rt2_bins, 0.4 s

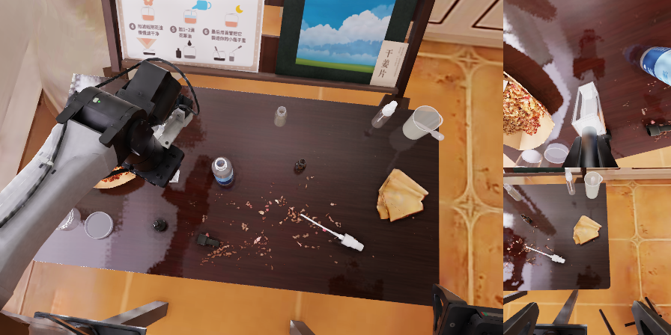R 178 -335 258, 56 2 -83, 1 -100 -1, 92. L 324 131 100, 3 0 -100, -36 -93 -1, 14. Camera 179 -53 760, 24 3 -97, 14 -99 0

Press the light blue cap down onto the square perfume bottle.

0 128 128 128 128 128 128 0 128 128 136 128 128 128 236
